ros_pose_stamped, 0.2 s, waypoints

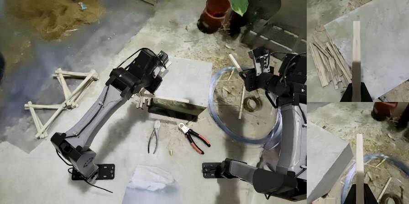R 377 -337 272, 65 24 -72, 34 -94 -1, 12. L 376 13 237, 41 -37 -83, -66 -75 1, 12. Camera 68 23 894, 30 0 -95, -1 -100 0
right_pose: {position: {x: 0.3770, y: -0.3370, z: 0.2725}, orientation: {x: -0.915, y: -0.156, z: -0.366, w: 0.071}}
right_gripper: {position: 0.0125}
left_pose: {position: {x: 0.3756, y: 0.0129, z: 0.2371}, orientation: {x: 0.896, y: -0.336, z: 0.271, w: 0.105}}
left_gripper: {position: 0.0121}

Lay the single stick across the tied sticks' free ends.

right_pose: {position: {x: 0.3793, y: -0.3354, z: 0.2772}, orientation: {x: -0.910, y: -0.160, z: -0.375, w: 0.071}}
right_gripper: {position: 0.0000}
left_pose: {position: {x: 0.3928, y: -0.0240, z: 0.2316}, orientation: {x: 0.897, y: -0.332, z: 0.274, w: 0.102}}
left_gripper: {position: 0.0000}
